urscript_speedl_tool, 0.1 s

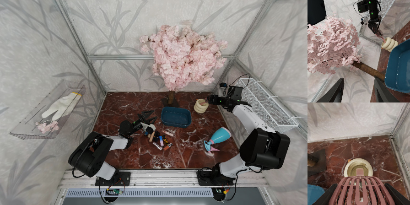R 438 584 525, -5 62 78, 99 10 -2, 71. L -2 562 367, 84 -19 51, 36 89 -26, 54. Camera 797, 0 77 64, 100 0 0

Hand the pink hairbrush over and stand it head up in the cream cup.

speedl(in_tool([-0.023, 0.004, 0.037, 0.00, 0.00, 0.00]), a=5) # right
rq_move(176) # right
speedl(in_tool([0.000, 0.000, 0.000, 0.00, 0.00, 0.00]), a=5) # left
rq_move(111) # left
